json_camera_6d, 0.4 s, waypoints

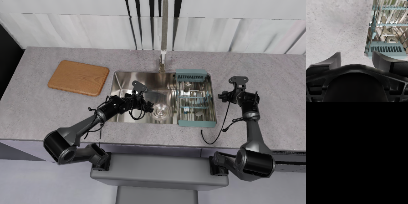R 395 -29 945, 1 -11 99, -100 -3 1, 58. L -33 1 934, 47 -4 88, -79 -47 40, 60. Camera 1177, -1 -48 -87
{"right": {"position": [0.395, -0.029, 0.945], "rotation": [-0.027, 0.994, 0.107, -1.000, -0.029, 0.011], "gripper": 0.058}, "left": {"position": [-0.033, 0.001, 0.934], "rotation": [-0.393, 0.884, 0.254, -0.790, -0.466, 0.398], "gripper": 0.060}}

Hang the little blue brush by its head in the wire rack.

{"right": {"position": [0.395, -0.029, 0.945], "rotation": [-0.028, 0.994, 0.108, -1.000, -0.029, 0.011], "gripper": 0.059}, "left": {"position": [-0.031, -0.005, 0.944], "rotation": [-0.414, 0.868, 0.274, -0.788, -0.492, 0.370], "gripper": 0.060}}
